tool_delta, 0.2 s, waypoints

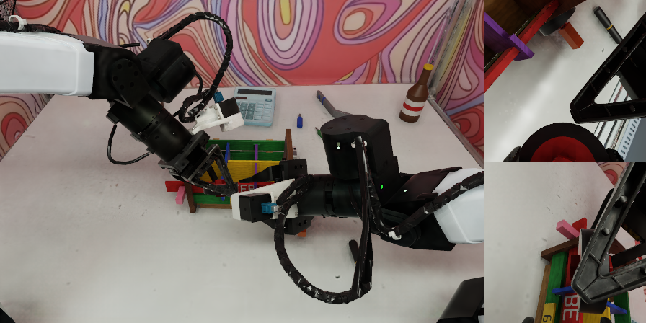R 1 378 332, -83 40 38, -6 -74 67, 39. L -44 364 339, 65 74 -19, 46 -58 -67, 53. Camera 495, -2 68 74, 100 3 0

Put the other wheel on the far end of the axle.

R506513511496500501501 L500500500500500500460
